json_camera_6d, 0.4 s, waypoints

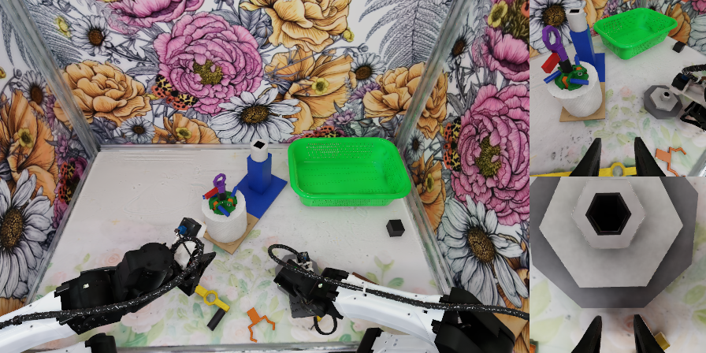R 107 327 839, -3 39 92, 99 -11 8, 30. L -130 166 704, 53 -21 82, 80 45 -40, 30. Camera 876, 0 -65 -76
{"right": {"position": [0.107, 0.327, 0.839], "rotation": [-0.137, -0.913, 0.384, 0.990, -0.113, 0.085], "gripper": 0.030}, "left": {"position": [-0.130, 0.166, 0.704], "rotation": [0.287, -0.867, -0.408, 0.795, 0.453, -0.403], "gripper": 0.030}}

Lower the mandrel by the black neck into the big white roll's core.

{"right": {"position": [0.094, 0.308, 0.846], "rotation": [-0.141, -0.922, 0.360, 0.987, -0.104, 0.119], "gripper": 0.030}, "left": {"position": [-0.130, 0.166, 0.704], "rotation": [0.287, -0.867, -0.408, 0.794, 0.453, -0.404], "gripper": 0.031}}
